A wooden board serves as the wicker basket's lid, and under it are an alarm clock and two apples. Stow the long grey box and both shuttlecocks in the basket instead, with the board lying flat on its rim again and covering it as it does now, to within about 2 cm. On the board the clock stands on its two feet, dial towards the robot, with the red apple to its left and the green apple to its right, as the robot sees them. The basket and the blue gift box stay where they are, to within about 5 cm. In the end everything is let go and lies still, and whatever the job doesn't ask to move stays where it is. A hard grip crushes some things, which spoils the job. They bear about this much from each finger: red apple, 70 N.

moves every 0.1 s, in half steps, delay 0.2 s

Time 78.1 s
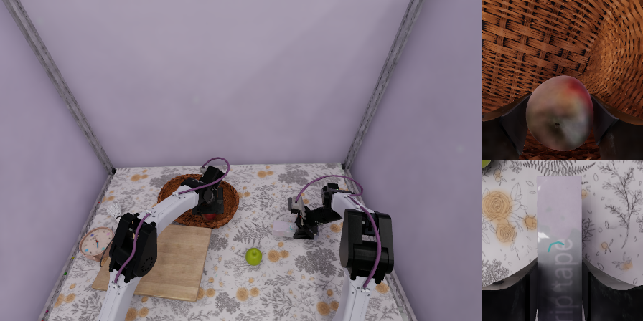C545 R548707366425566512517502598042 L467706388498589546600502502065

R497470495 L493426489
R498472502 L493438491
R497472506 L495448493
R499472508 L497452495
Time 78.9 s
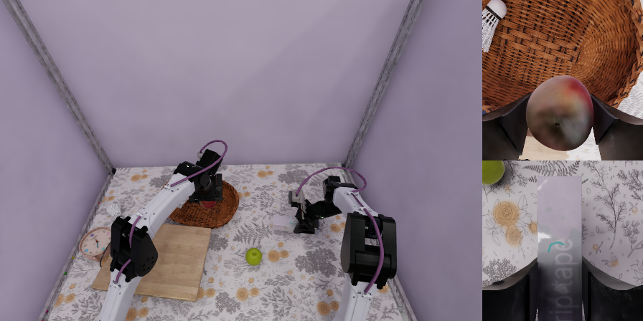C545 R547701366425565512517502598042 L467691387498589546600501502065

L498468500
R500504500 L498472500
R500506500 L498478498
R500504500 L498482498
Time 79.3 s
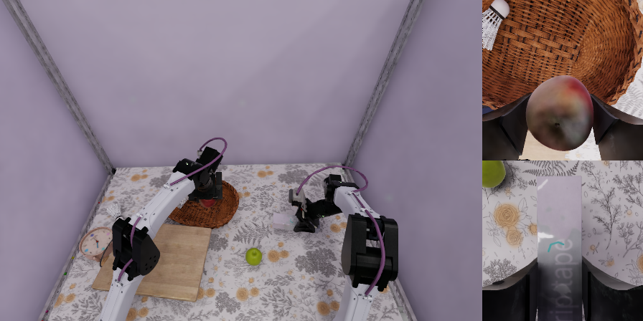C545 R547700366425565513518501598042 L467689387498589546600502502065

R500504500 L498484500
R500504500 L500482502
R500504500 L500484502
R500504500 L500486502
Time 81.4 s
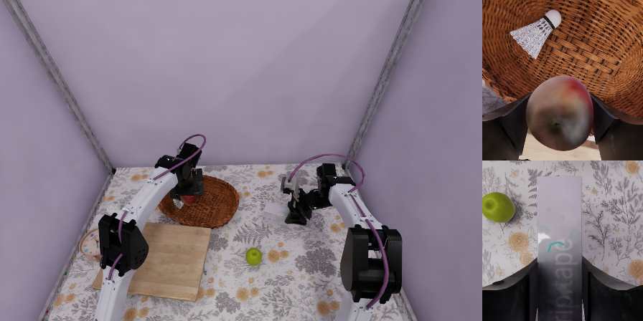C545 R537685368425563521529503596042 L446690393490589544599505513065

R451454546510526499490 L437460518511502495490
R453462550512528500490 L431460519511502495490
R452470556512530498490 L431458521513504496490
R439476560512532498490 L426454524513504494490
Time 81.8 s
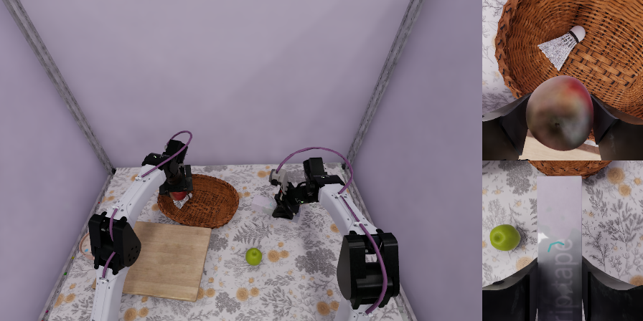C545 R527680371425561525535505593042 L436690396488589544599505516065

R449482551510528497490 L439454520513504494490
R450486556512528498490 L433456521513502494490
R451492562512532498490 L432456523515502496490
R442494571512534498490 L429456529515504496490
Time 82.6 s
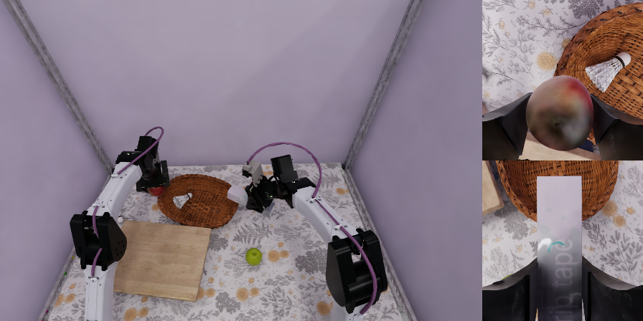C545 R505678377429560537549505587042 L414688401485588545597504523065

R443480579518530500490 L439486532511504495490
R443480577518530502490 L435504531506504497490
R445482579518534502490 L436518527505504497490
R434482586518536502490 L431520535506504497490
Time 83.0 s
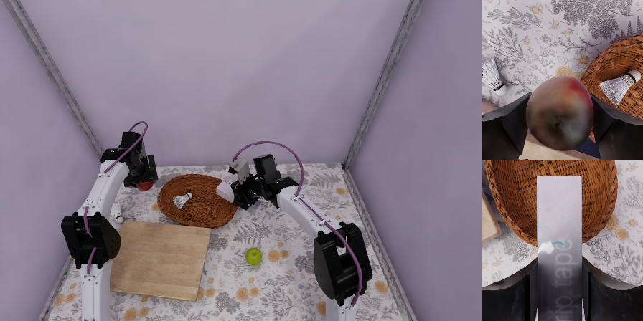C545 R493679382432560543556505582042 L401685405483586549596503528065

R443482575518530502490 L442514528506504497490
R442484573518530502490 L450518529506504497490
R443482575518532502490 L462524527506506497490
R434480584518536502490 L468530530506506497490
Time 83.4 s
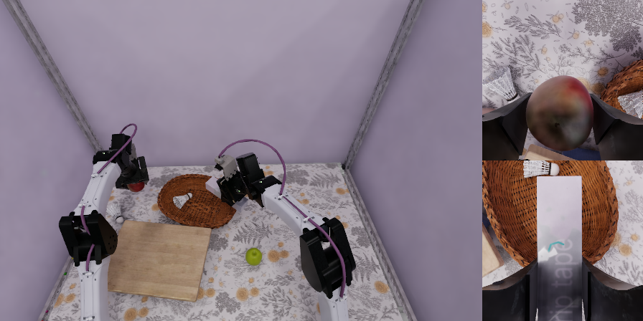C545 R482680387436560548563505578042 L390690407482586547595502531065

R446482573518532502490 L476528527506508497490
R447496565512532502490 L483536522505508497490
R451508564508532499490 L489540519503508496490
R444514573508536499490 L494550517503508496490
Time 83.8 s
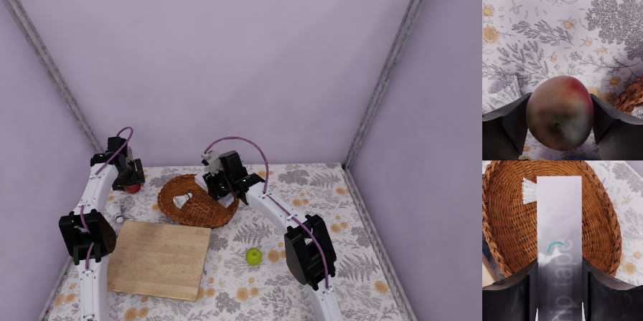C545 R470679393439557555568503573042 L386695409482587547595503532065

R459514561508530497490 L498548514501508496490
R484544542503526492490 L499564510497508495490
R508564531498522488490 L499570508497506495490
R519562535499520490490 L499568508497506495490
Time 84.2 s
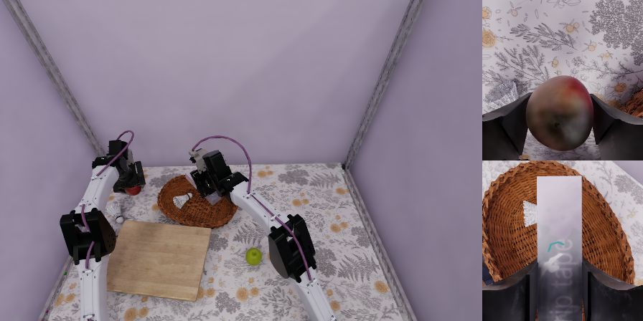C545 R460683398443558559574503568042 L386700409482587546595503532065

R517572537499518490490 L499570506497506495490
R515578534501514490490 L499566508499506496490
R515584534503514490490 L497558508501506496490
R515590534503514490490 L499552508503506496490
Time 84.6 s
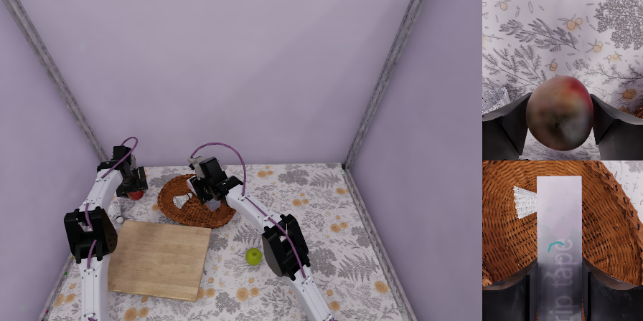C545 R461695398448565556575504565042 L386709409483589543595503531065

R513586534505512493490 L497536510503506496490
R513578536507512493490 L497526508503506496490
R511564536511512495490 L497516508503506496490
R511548536512512498490 L497510508505506497490
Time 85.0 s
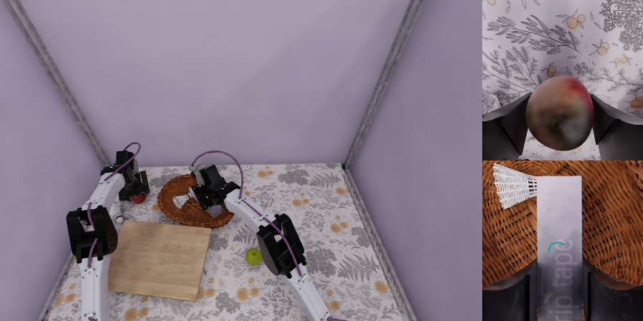C545 R462706398451569553576504565042 L386714409483589542595503531065

R511528538514512500490 L497508508505506497518
R511514538516512500490 L497508506503506496518
R509508538516512500490 L498508502501506496517
R511508536514512500490 L500508498
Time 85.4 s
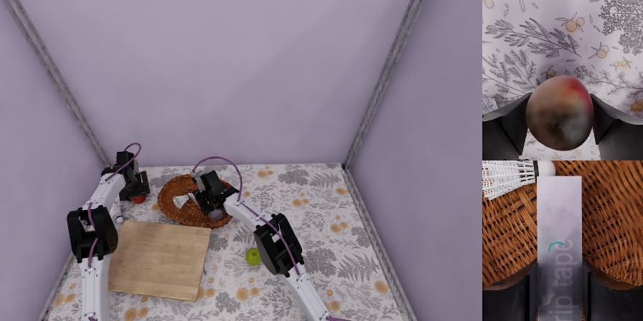C545 R462712397451570552576504565042 L386715410483588544595503531080

R511504536514512498490 L503508494
R511504536514512498490 L505508495
R512504532512512498490 L505508495
R511506524508508499490 L506480489
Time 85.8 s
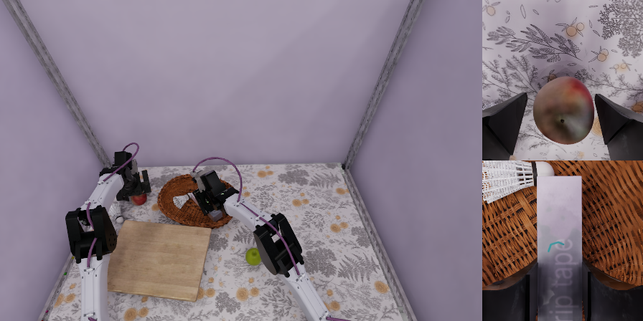C545 R462713398451569554576504564042 L385715411485588545596501529082

R508504515506506499490 L506456483
R505502507502502500516 L509428475
R500498502502500500516 L510398471
R507476493500500500515 L508396483
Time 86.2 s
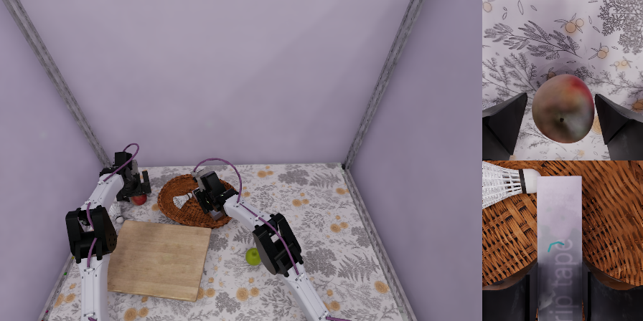C545 R462714401454567559579500561042 L386716409486589542596501529082

R511460481 L507396495510500501500
R517450476 L506406503514500502500
R515428478 L506420503512500502500
R513408482 L506432503510500501500
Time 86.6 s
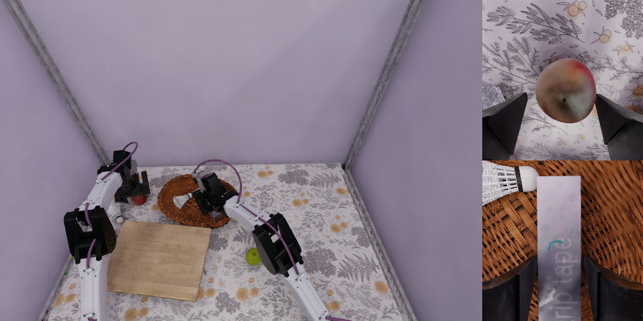C545 R463716400455568558579500561057 L386711406486591540596502529082

R510404483 L506438503510500501500
R511412481 L505440505510500501500
R513424482 L503448508510500501500
R513432480 L501466508508498501500
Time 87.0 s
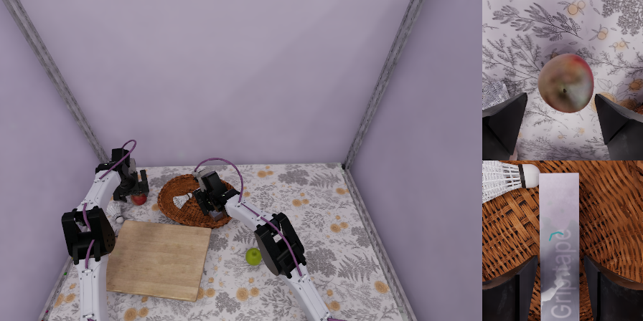C545 R464710399455567559579500561057 L386707406486590541596502529082

R513436482 L499494504
R513436480 L501516496
R511434481 L501522496
R508436483 L501522496
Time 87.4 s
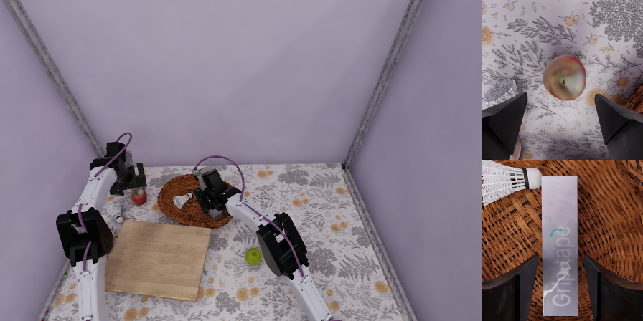C545 R465708398455567559579500561057 L386700407486588546596501529082

R508440485 L501522496
R508444487 L501522496
R508448487 L501522496
R506448487 L500518498
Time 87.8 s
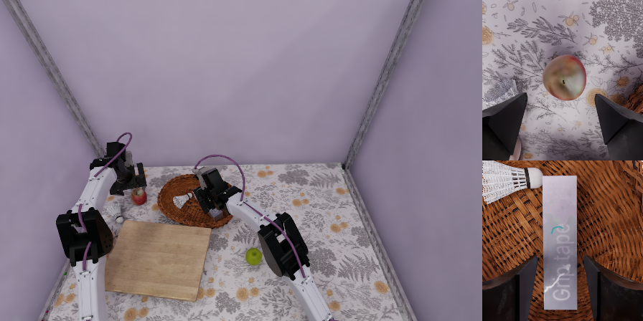C545 R465706398455567559579500561057 L386700407486588546596501529082

R506448487 L502514500
R505448491 L502510502
R503460494 L500510502
R501482496 L500510502
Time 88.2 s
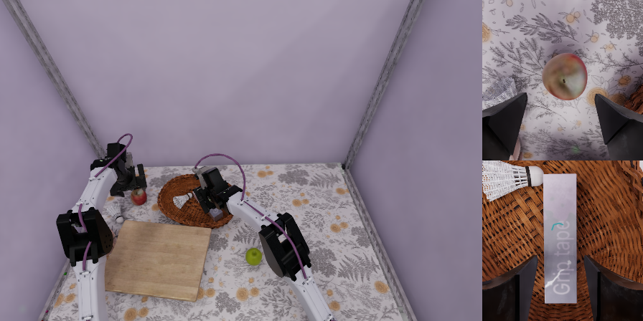C545 R466703397455567559579500561057 L386701407486588545596501529082

R498504498 L500510502
R500518498 L500510502
R500518498 L500510502
R498516500 L500508502
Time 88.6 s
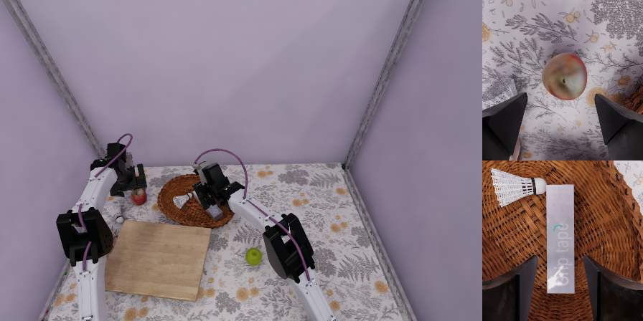C545 R466697396454566560579499561057 L386701407486588545596501529082

R498516502 L500506500
R498514502
R498514502
R498514502
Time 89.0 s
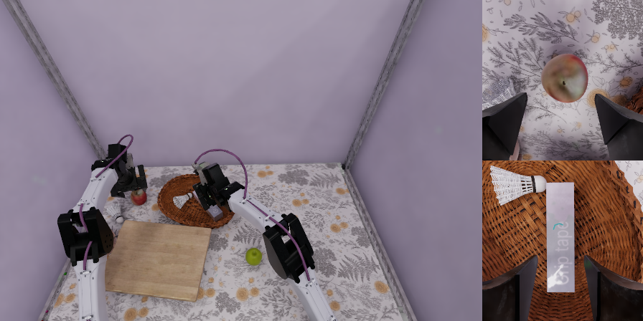C545 R466697396454566560579499561057 L386703407486589544596501529082

R498514502
R498514502
R503484496 L510484499500512498463
R505450493 L520472499503522496463
R505444493 L518472498503522496473
R506416483499500506500 L527462498505530495500
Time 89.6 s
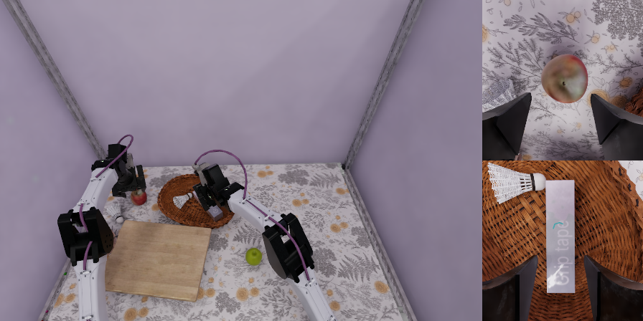C545 R467699396455568558579500561057 L386703407487589545596500528046

R508396475499500510500 L533450496505536493500
R509384465496500514500 L537444497507538491500
R506372444493504523494 L543436496509542491500
R502368428489506533494 L549430499512544489500
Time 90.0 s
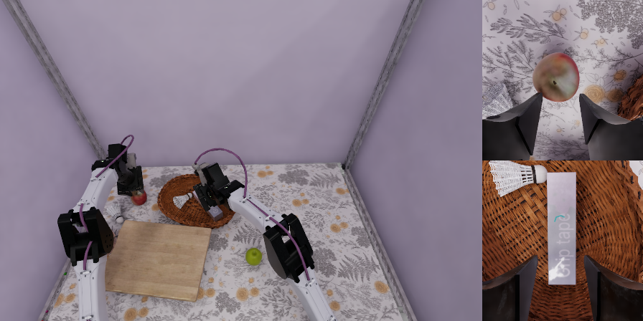C545 R468698393456571555579501561057 L389703407494589545598497519045

R503384422487506537500 L549426499514544490500
R502414409483506536500 L559426500516546488500
R499440407481506538500 L563430499516546488500
R496454409481506538500 L561430498517544490500
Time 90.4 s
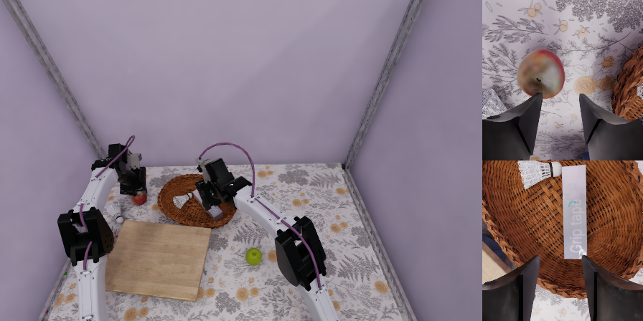C545 R470685383449569551580515558051 L395702407508589545600491501045

R492450408482506540500 L561434496518544488500
R484438409484504542500 L559438494518546488500
R480434408488504543500 L557444494518544488500
R479434404486502544500 L555450495518542488500
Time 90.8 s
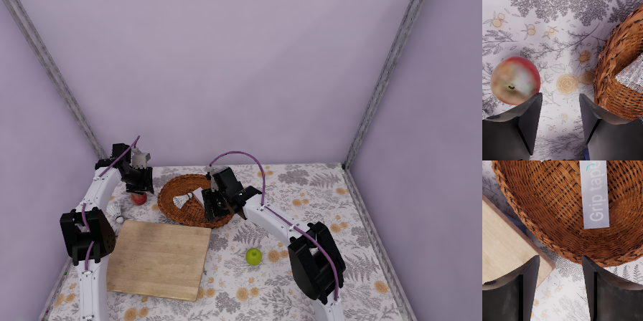C545 R473687369444570544580532551051 L403701407520587545598486484045

R481440403486504544500 L553454495518542488500
R483444407484504542500 L551452499518540488500
R483446407484504542500 L548460507517532490500
R483446405484504542500 L549470511514524490500
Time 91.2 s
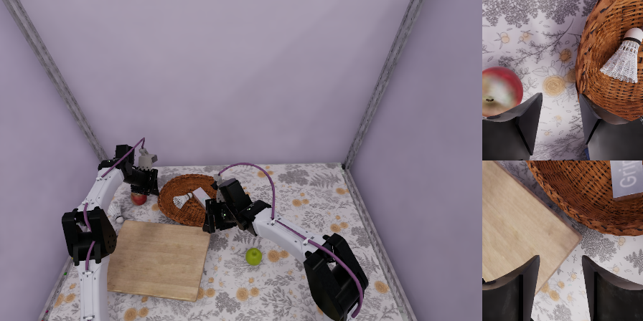C545 R473685357436566540576547545051 L407702406529586543594483471045

R485450407484504542500 L549478513512518489500
R487452405482504542500 L550490517510516489500
R485452407482504544500 L552502519508516489500
R486454411482504542500 L552512519505514491500
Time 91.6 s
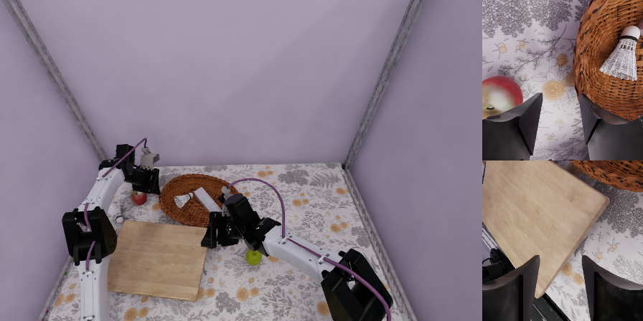C545 R473684341428560535569563535051 L409701408532584545592484464044

R486462409482504544500 L556522522503514490500
R488468410480504546500 L557534524501512490500
R488472424482504542500 L556534518499512490500
R488482428480504544500 L551524509497510490500
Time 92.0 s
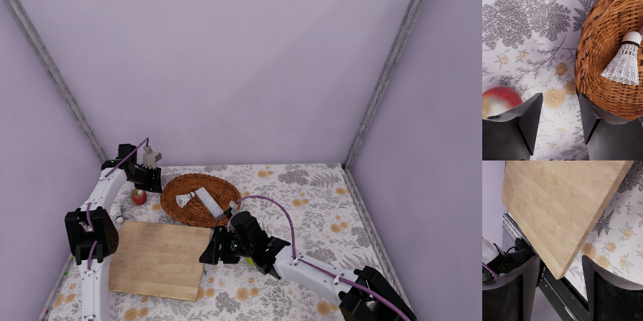C545 R473685328421553531561575526051 L410702411532582547592486462044

R485486431482506546500 L542506502499510490500
R488486442484504542500 L536490501501508490500
R489496448484504542500 L532488500501508490493
R485498460485506548500 L532488500501508490493
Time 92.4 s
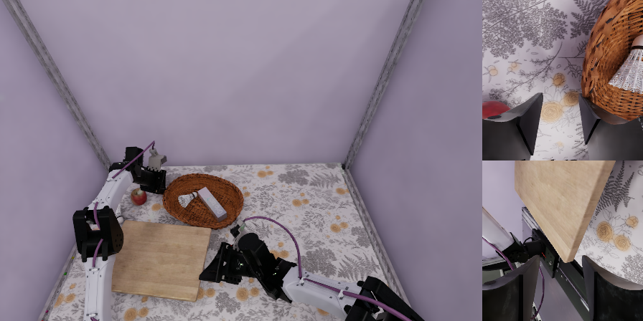C545 R474692314415546526550586512051 L413708412533583546591485461043

R485502466488506545500 L532488500501508490494
R487526466482504542500 L526488500501506492489
R485516478486506542500 L522488499501506492490
R486502488492506543500 L514490500501504494493
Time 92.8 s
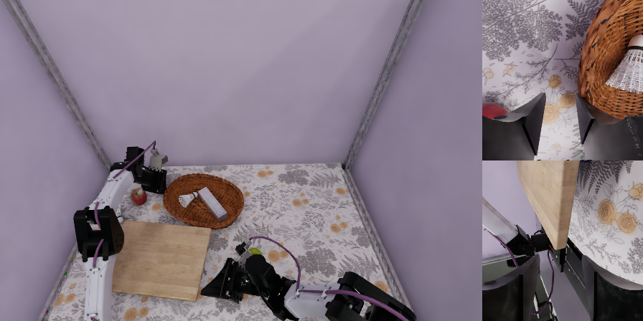C545 R474700308411538524539592500051 L415708412535582545590484460034

R487478492499504536500 L504490499501502496474
R484446500508502533500 L496494497498500500474
R483432504512502528500 L492498497498498502484
R490450501509500519500 L484500500
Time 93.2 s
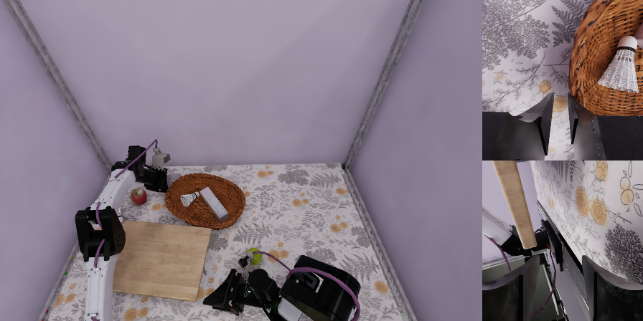C545 R473706306408530525529595492051 L419706412540580545588480456000

R494468497507500511500 L475504491499490504500
R496474497505500509500 L474506482499486504500
R496478497505500507500 L473504476499482504500
R498482500503500505500 L467476479505480507500
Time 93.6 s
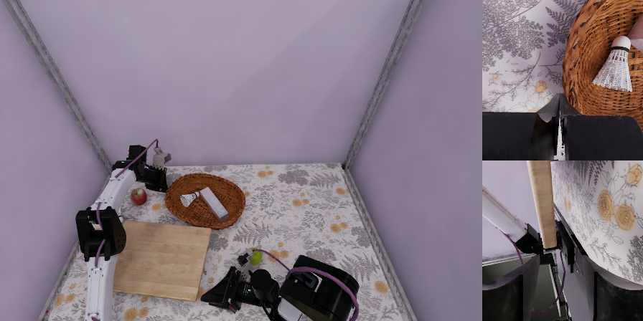C545 R472703306406524525524597494051 L420707411541581543588479457000

R500488502 L462444495517478508500
R502494502 L461434503521480509500
L463438507521482509500
R502506502 L460450509517482508500
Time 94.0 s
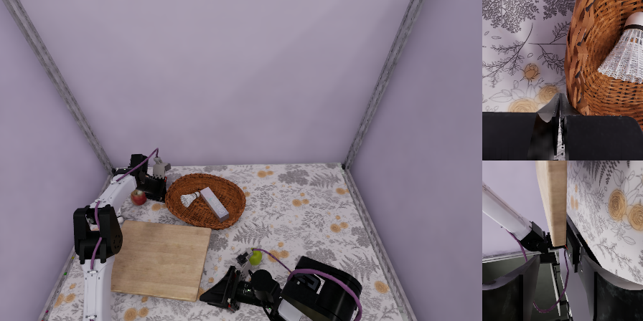C545 R472700306406521525521598496051 L419713404539583539590475464000

R502504502 L461462503513482508500
R500504502 L460468497511482508500
R500504502 L464464497511484510500
L465460505515486510500
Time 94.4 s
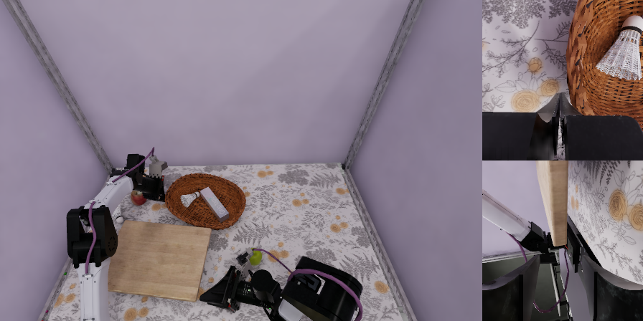C545 R472700306406521525521598496051 L418710403537582543592476468000

R500504500 L470460512515488510500
L472462512515490508500
L472466510513492508500
L473466508513492508500
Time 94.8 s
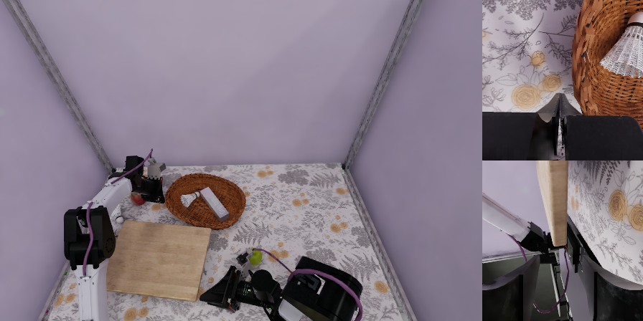C545 R472700306406521526521598496051 L417711402535582545593477471000

L473466506511494508500
L473464506511494508500
L473462506511494508500
L475464507511494508500
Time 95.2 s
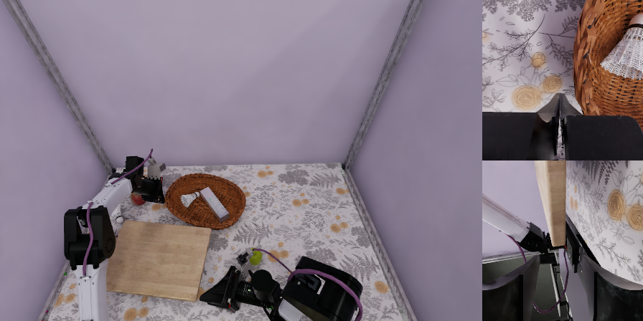C545 R472700306406522526521598496051 L416711402535582545593477471000

L483472508509496507500
L493488507505498505500
L500504502
L502514498
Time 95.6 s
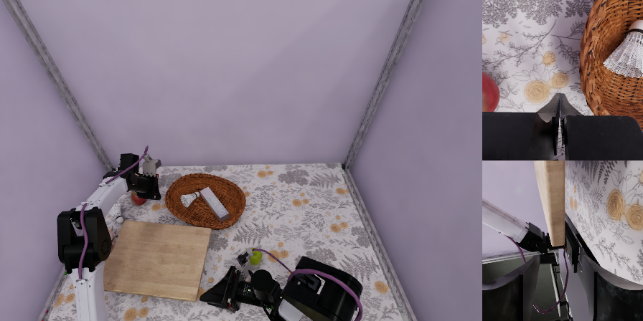C545 R472700306406522526521598495051 L413705404530580551594482473000

L505516497
L505514497
L505514497
L505514497
L505514497
L505512497
L505512497
L503512496
L501484490494496501500
L500456486490490503500
L515434478485482506540
L527410479485476508540
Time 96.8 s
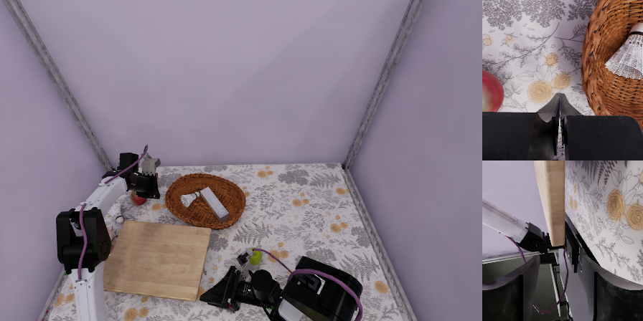C545 R472700306406522526521598495051 L412705403529582549595482474000

L535430483489478507540
L531458480489482505510
L515484480492486503506
L506486485494486503500
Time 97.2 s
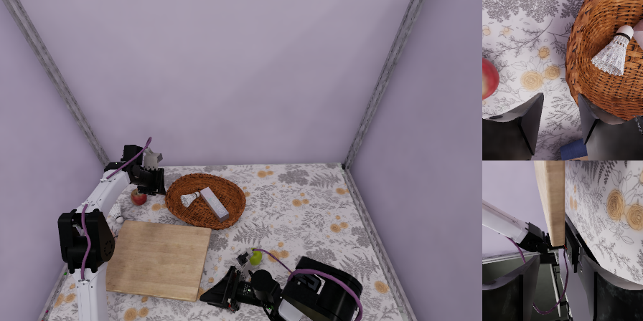C545 R472700306406522526521598495051 L418697401523585547597484481047

L501486492497488504500
L505488491498488502500
L505488493500492502500
L505488493500494500500
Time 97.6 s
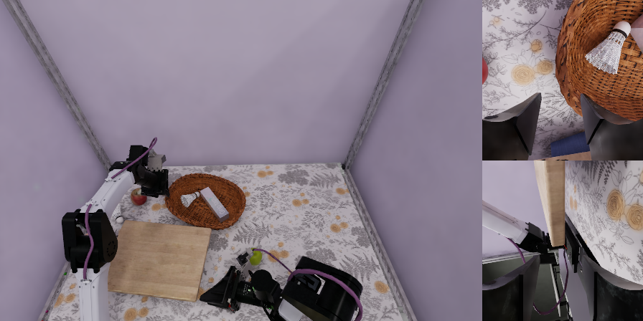C545 R472700306406522526521598495051 L419698400520587545598485486047

L503482496
L500476500504496501500
L500476500504496501500
L500476500504496501500
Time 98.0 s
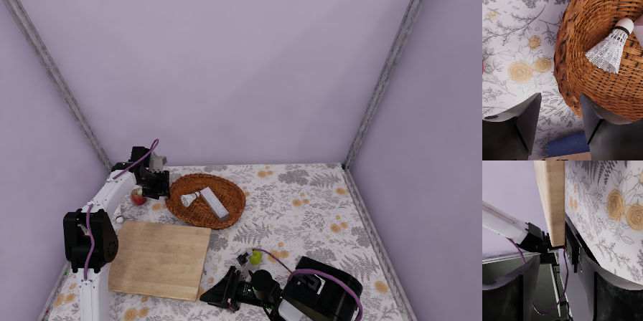C545 R472700306406522526521598495051 L420699399519588543598485487047

L500476500
L500476500
L500476500
L500478500
L500484500
